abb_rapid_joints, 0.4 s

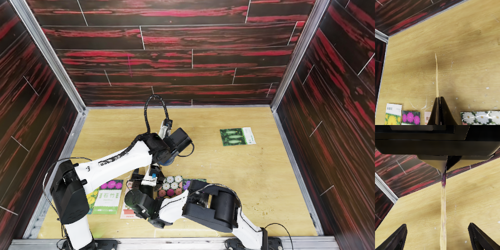R joints 74 123 63 48 72 36, 275 99 146, 100 5 -6, 2 -91 -42, 80. L joints -52 107 92 -58 -47 -33, 345 63 199, 69 30 -66, -2 -90 -43, 4. Camera -115 -64 883, 63 0 -77, -1 -100 -1
T_ROB_R: MoveAbsJ [74.1,122.8,63.0,47.7,71.7,36.3], vmax, fine, tool0;
T_ROB_R: g_MoveTo 79.8;
T_ROB_L: MoveAbsJ [-52.5,106.6,92.1,-58.4,-46.9,-33.3], vmax, fine, tool0;
T_ROB_L: g_MoveTo 3.6;

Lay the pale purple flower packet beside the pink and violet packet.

T_ROB_R: MoveAbsJ [72.5,125.8,64.1,50.8,71.0,34.3], vmax, fine, tool0;
T_ROB_R: g_MoveTo 80.2;
T_ROB_L: MoveAbsJ [-52.5,106.8,92.3,-58.7,-47.0,-32.9], vmax, fine, tool0;
T_ROB_L: g_MoveTo 0.0;
